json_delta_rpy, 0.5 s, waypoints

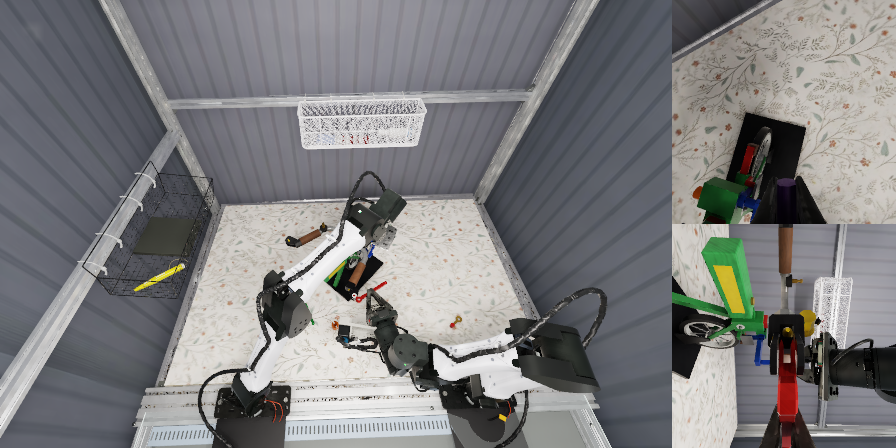R 207 -20 212, 97 25 2, -3 3 100, 7. L 392 -60 224, 53 -21 -82, -49 -87 -9, 14. Camera -118 74 898, 64 -1 -77, -3 -100 -1

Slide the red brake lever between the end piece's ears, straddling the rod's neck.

{"right": {"position": {"x": 0.1, "y": 0.0, "z": 0.1}, "rotation": {"roll": -0.1, "pitch": 0.0, "yaw": 0.0}, "grip": 0.00}, "left": {"position": {"x": -0.5, "y": -1.0, "z": 0.1}, "rotation": {"roll": 0.1, "pitch": 0.0, "yaw": 0.0}, "grip": 0.00}}
